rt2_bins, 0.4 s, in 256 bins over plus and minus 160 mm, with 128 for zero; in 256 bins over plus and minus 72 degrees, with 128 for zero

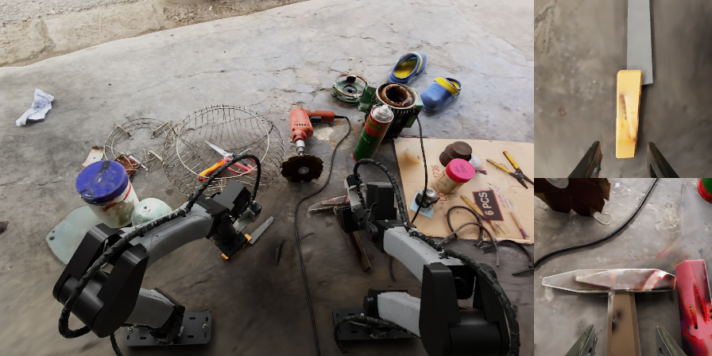R 291 -226 56, 64 14 -75, 22 -97 1, 50. L 201 103 47, 13 -13 -98, -73 -68 -1, 39. Camera -147 36 861, 57 -3 -82, -3 -100 2

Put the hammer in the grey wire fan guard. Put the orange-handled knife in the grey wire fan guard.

0 128 128 128 128 128 128 115 128 128 128 128 128 128 147
